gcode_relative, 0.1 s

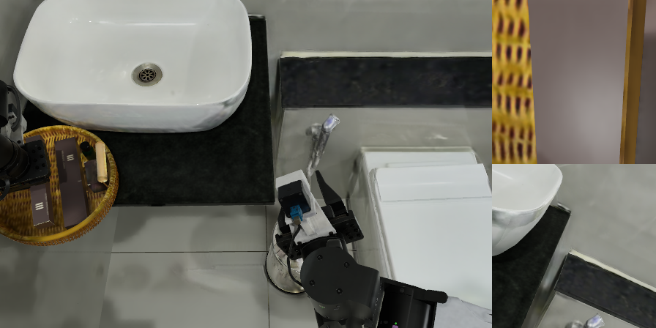R 244 -92 204, 98 13 -16, 18 -90 40, 40. L 323 374 57, 18 5 -98, 32 -95 1, 27. Camera 0 -2 701, 49 -1 -87, 0 -100 1

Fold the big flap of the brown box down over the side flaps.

T1 G91 G1 X0.0 Y0.0 Z0.0 A0.0 B0.0 C0.0 S40.0
T2 G91 G1 X-0.1 Y-0.4 Z-2.5 A0.0 B0.0 C0.0 S24.6
